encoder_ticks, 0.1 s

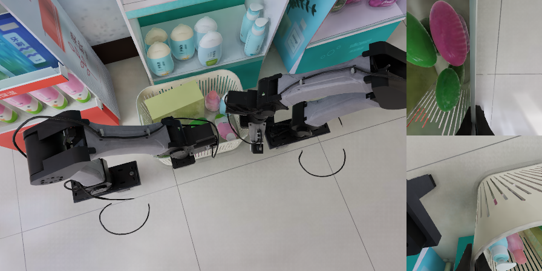R joints 68 68 29 -50 4 -97, 60 -183 21, 5 -2 -100, 25 97 -1, 4. L joints -88 93 48 -43 0 2, 18 64 19, 2 -3 -100, -100 0 -2, 3. Camera -153 43 854, 25 -7 -97, -27 -96 0
2820,2825,2376,1479,2091,943,4,1049,3103,2597,1557,2043,2071,3

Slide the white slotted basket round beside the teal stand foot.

2818,2812,2369,1509,2119,883,0,1068,3115,2613,1553,2040,2095,0
